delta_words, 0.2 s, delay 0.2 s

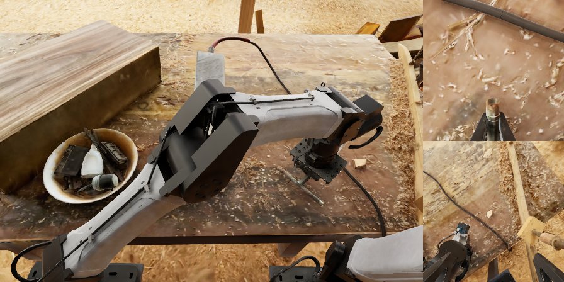R 392 235 312, 25 89 37, 83 0 -56, 95. L 258 515 322, 19 97 14, 64 -1 -77, 14. Camera 542, 2 77 63, 100 -2 0

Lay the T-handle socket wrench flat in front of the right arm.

R right 0 tipaway 0 L right 15 down 3 away 12 tipaway 2 tipright 2 close 6
